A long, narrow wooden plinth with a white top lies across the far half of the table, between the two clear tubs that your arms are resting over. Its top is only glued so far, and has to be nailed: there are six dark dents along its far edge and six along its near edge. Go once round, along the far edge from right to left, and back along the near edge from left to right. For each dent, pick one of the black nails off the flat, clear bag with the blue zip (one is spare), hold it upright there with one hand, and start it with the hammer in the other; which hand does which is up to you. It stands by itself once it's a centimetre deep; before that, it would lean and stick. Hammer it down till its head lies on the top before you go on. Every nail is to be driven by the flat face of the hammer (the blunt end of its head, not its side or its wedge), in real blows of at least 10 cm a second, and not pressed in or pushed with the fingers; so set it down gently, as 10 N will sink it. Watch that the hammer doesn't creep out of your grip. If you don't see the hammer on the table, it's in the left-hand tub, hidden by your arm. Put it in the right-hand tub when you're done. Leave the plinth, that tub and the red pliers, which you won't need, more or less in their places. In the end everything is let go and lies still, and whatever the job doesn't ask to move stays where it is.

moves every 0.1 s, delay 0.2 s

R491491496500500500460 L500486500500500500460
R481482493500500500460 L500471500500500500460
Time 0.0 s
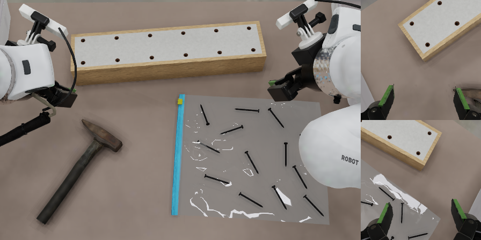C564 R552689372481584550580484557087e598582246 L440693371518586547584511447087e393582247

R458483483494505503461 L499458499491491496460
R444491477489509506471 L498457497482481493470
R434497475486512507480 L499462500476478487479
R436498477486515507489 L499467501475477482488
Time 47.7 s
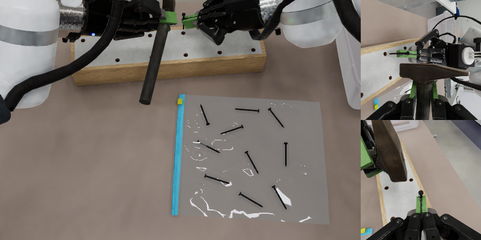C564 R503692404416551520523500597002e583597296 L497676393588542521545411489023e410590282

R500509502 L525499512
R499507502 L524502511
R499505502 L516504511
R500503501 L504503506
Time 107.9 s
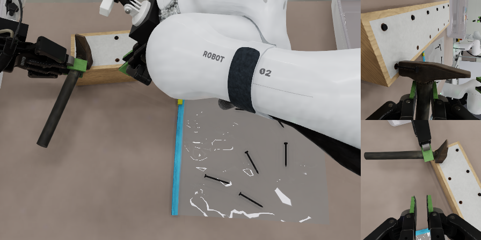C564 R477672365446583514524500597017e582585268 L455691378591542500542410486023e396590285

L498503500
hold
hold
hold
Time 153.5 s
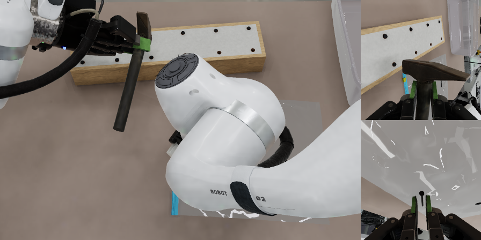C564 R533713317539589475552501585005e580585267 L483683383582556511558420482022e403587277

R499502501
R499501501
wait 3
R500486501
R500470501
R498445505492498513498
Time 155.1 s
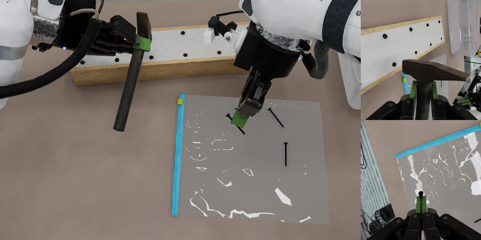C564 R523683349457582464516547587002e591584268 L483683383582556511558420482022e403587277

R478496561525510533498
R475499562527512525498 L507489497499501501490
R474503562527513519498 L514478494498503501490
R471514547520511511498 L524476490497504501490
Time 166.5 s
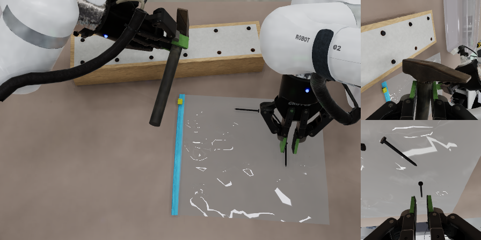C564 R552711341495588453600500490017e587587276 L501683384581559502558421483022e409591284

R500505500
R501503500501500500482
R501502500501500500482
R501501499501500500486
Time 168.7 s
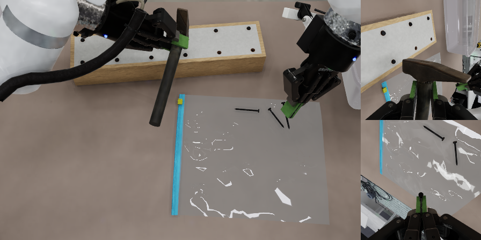C564 R546685353453582468573557537002e597583266 L501683384581559502558421483022e409591284

R480491537528487525498
R480492537530488523498
R480494540532490519498
R478494540533492517498
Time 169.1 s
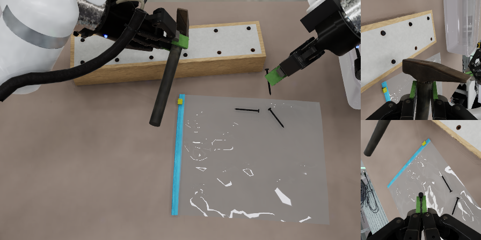C564 R539682368430570487541554574002e596584269 L501683384581559502558421483022e409591284

R475498543535494514498 L507490498500501501490
R473502546536496512498 L514479495
R469514536528498507498 L525477491499501501490
R469522525519499504498 L529486489
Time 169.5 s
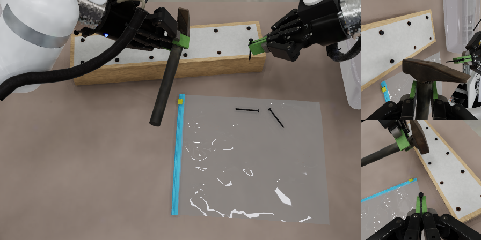C564 R530683387417555514524512596002e592586276 L505677382580559501559421482022e410591283

R476518513509499502498 L523502493500501501490
R484509508503500502498 L516506497
R494499504 L506505501
R496496502 L502501502
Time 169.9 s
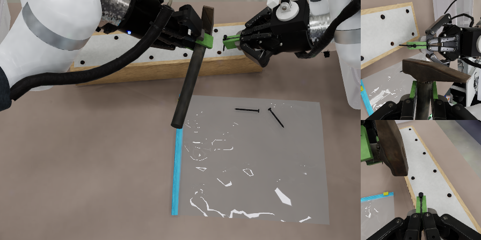C564 R522692391417551520523501597002e587589282 L512677379580560499559421482022e411590282

R497495502 L502499502
R497495502
R497496501
R498499500
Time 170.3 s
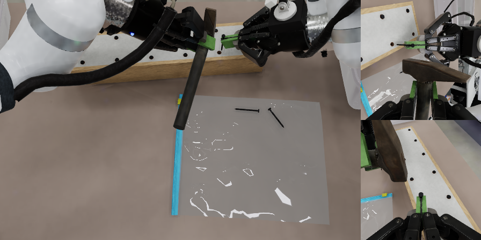C564 R522691392416551520523500597002e587589283 L513677379580560499559422482022e411591282

hold
hold
hold
hold
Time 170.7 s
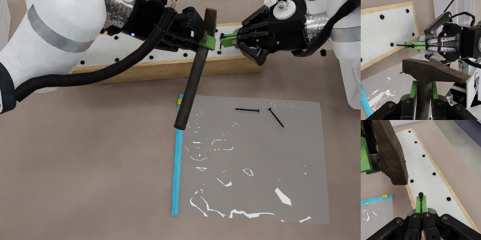C564 R521691392416550520523500597002e586590284 L513677379580560500559421482022e412591283

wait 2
R500503500 L504497503499499500490
R499507501 L508495505498499499490
R499510501 L518496509
R499509500 L525499511
R500506500 L523503511
R501503500 L516504510
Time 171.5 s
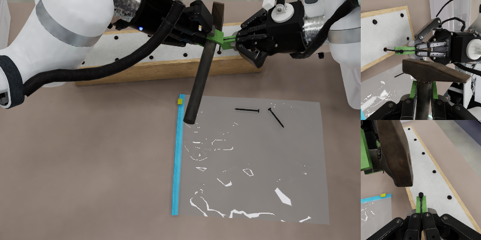C564 R521694392416550520523500597002e586590285 L519676382581559499558420483022e413593286

R501503500 L504503505
hold
hold
hold
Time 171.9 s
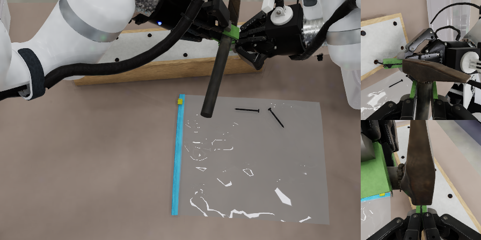C564 R521695392416550520523500597002e585591285 L524677385581559500558420483022e416595289

hold
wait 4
L490515502
R500502500 L479531505
R500503500 L493512502
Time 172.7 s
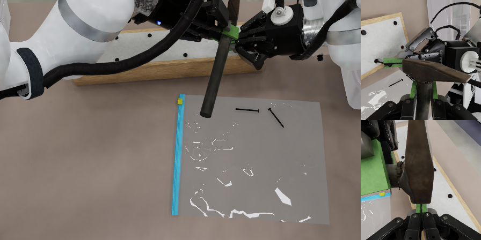C564 R521695392416550520523500597002e585591286 L523678384580560499559421484022e416595289

R500504500 L517481497
L521477495
L508492499
R500501500 L484523506
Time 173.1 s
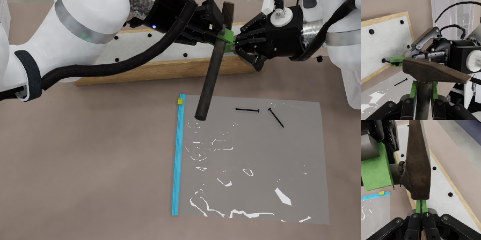C564 R521696392416550520523500597002e585591286 L525675383581559499558420483022e416596290

R500502500 L478534508
R500502500 L497509502
R500503500 L518480496
L519478495
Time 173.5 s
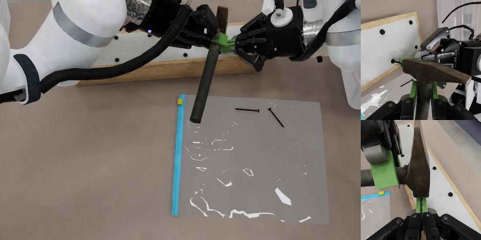C564 R521697392416550520523500597002e585591286 L519684386581559499558420484022e416596290

L507492499
L495508503
L498503503
L503497500
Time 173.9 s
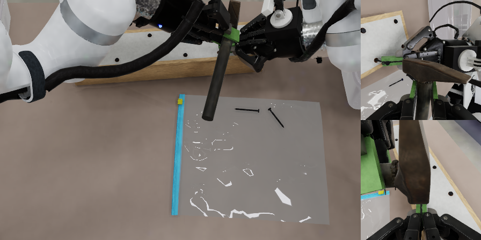C564 R521697392416550520523500597002e585591286 L523679384580560499559421484022e416595289

L502499500
hold
hold
hold
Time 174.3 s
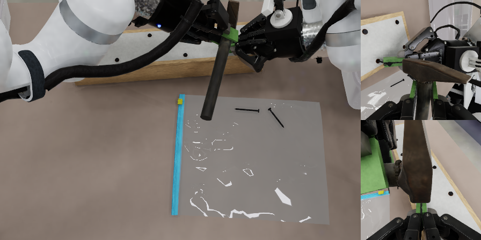C564 R521697392416550520523500597002e585591286 L523679384580559499559421484022e416596289

hold
hold
R500499500500500500516 L502498500
R500498500500500500516 L503496500
R499498500500500500514 L503497500
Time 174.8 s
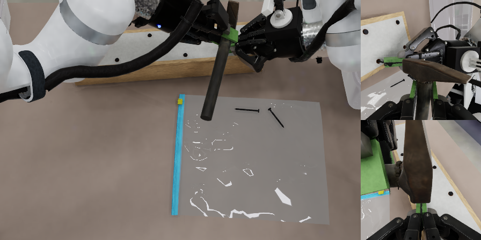C564 R521697392416550520523500597003e585591286 L524678384580559499559421484022e417596289

R499496500500500500505
R511488497
R524481494
R532479487489497498500
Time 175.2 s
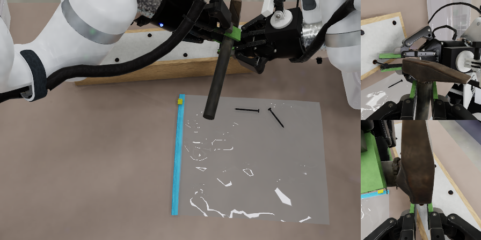C564 R522697392416551520523500597017e586591286 L524678384581559499558420483022e417596289

R531484482478493495500
R520496481473491489500 L491518502
R513502483473493486500 L482535504
R508505480473496482500 L494516502
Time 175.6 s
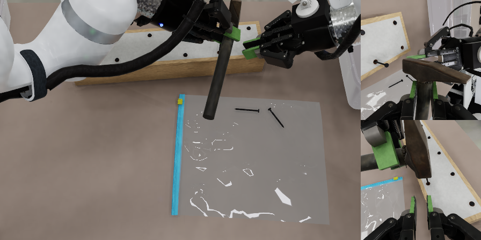C564 R535692386420560501518523596017e589589284 L524679384580560499559421484022e417596290

R510502482475498479500 L513482497
R510497484480499479500 L508493496
R508497486484501479500 L488528502
R506498491489501485500 L489524504
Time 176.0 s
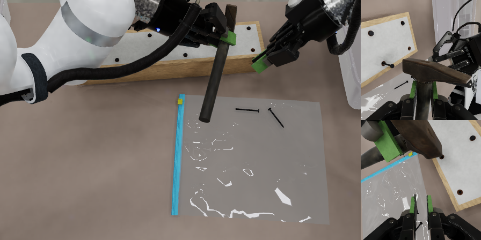C564 R538694378439575474525550583017e587591288 L525679384581559500558420483022e417597291

R504498493493500490500 L512484499
R504498497497501496500 L510491495
R502497499 L489527500
R500496500 L493526502
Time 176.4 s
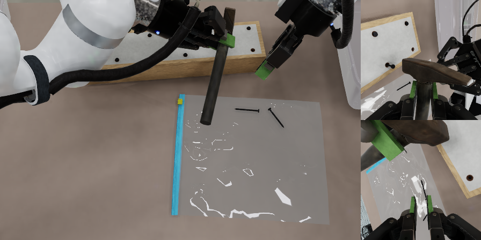C564 R540695375451580465534554577017e586592289 L525681384581559500558420483022e418598292

R500496499 L522485497
R500497499 L528471492
R500497499 L509492495
R500498499 L475528507
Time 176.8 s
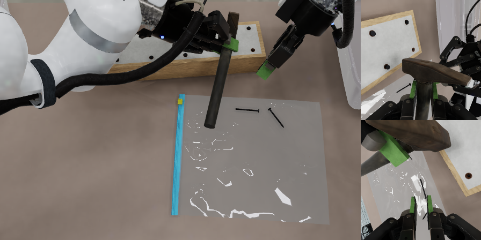C564 R540694375450580466534554577017e586592289 L529682383581559500558420483022e418599293

L465539511
L478509504
L497472497
L504466494
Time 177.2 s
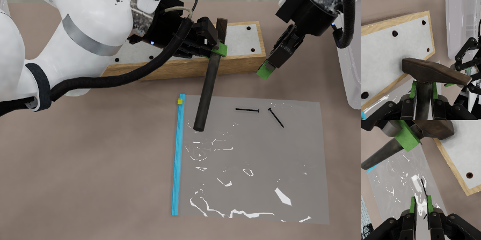C564 R540694374450580466534554577017e586592288 L518693387581559499558420484023e417598293

L501479496
L496502500
L500501500
L503497498
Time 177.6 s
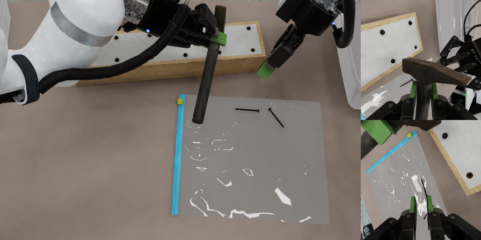C564 R540694374450580466534554577017e586592288 L518684386580560499559421484022e416596290

L502498498
L501499498
L501499498
L501499498
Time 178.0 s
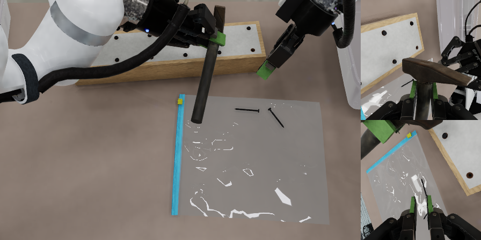C564 R540694374451580466534554577017e586592288 L518683386580559499558421484022e416596291

hold
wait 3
R504500493495502491500 L490490500
R508500486491504482500 L479480499499501500490
R510498479489506470500 L463476497498503501490
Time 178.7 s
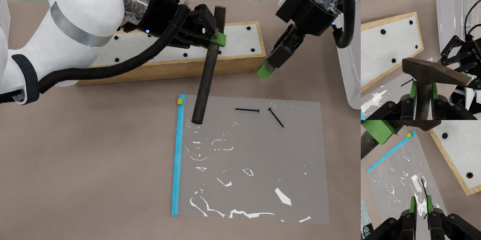C564 R541694374453581465538555575017e585592288 L518683386580559500559421484022e414595289

R512498478489509463500 L457481496497504501490
R513505479494511459500 L467494498498502501490
R511512484499512459500 L481499498499501500490
R509521490504510464500 L495502498
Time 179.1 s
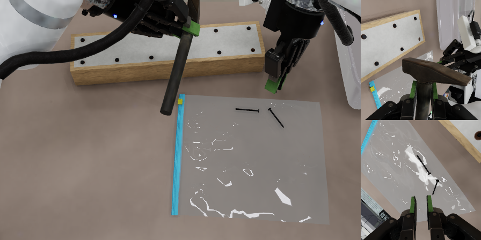C564 R546695364498590456575531559017e579593286 L502675385580560496559421484022e409591285

R505524495506508470500 L498500499
R503521500504504485500
R502518500501501496500
R504508501
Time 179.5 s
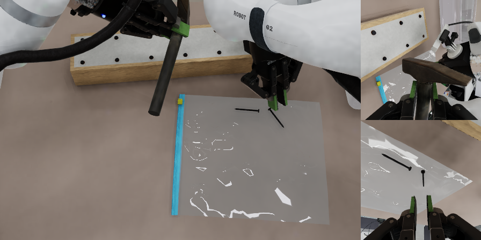C564 R547704361525588460585499552017e574594287 L501675385580560495559421484022e408591285

R502502500
R498499499
hold
hold
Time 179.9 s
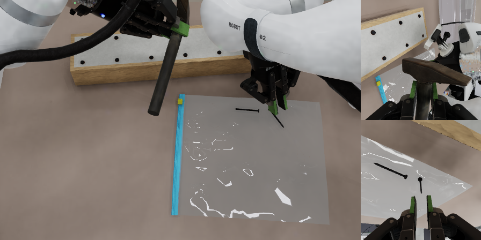C564 R548705361525588460585500552017e573595287 L501675385580560495559421484022e408591284

hold
R501508499
R503516498
R502520499
R500517500
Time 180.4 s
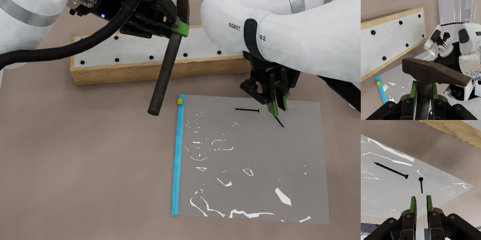C564 R549708361524588460586500551017e572595288 L501675385580560495559421484022e408591285

R498509501
R499506501
R500503501500500501483
R500502500500500501483
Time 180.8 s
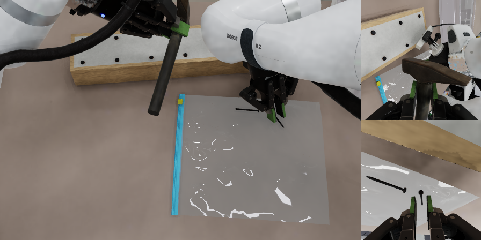C564 R549713360524588460586500552017e571596289 L501675385580560495559421484022e408591285

R500502500500500501486
R500502500500499500495
hold
hold
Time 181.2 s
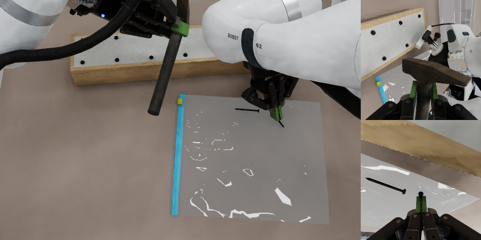C564 R549713361524588460586501552002e571596289 L501675385580560495559421484022e408591285

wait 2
R499487500
R499472500
R499456500496495516498
R500452500492490532498
